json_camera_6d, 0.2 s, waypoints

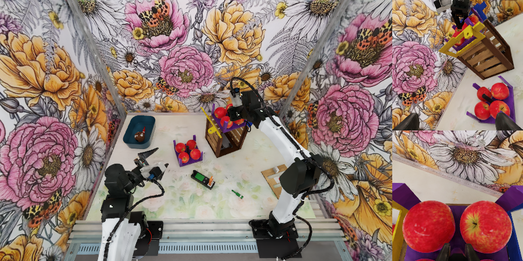R 178 -101 861, -31 -18 93, 92 -29 25, 16. L -144 111 679, 67 -52 53, 46 85 24, 77. Camera 879, 1 -64 -77
{"right": {"position": [0.178, -0.101, 0.861], "rotation": [-0.228, -0.939, -0.255, 0.922, -0.293, 0.252], "gripper": 0.016}, "left": {"position": [-0.144, 0.111, 0.679], "rotation": [0.578, -0.086, -0.812, 0.465, 0.852, 0.241], "gripper": 0.077}}

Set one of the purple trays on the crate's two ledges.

{"right": {"position": [0.178, -0.101, 0.861], "rotation": [-0.228, -0.939, -0.255, 0.922, -0.293, 0.252], "gripper": 0.010}, "left": {"position": [-0.142, 0.108, 0.670], "rotation": [0.571, -0.044, -0.820, 0.457, 0.846, 0.273], "gripper": 0.077}}
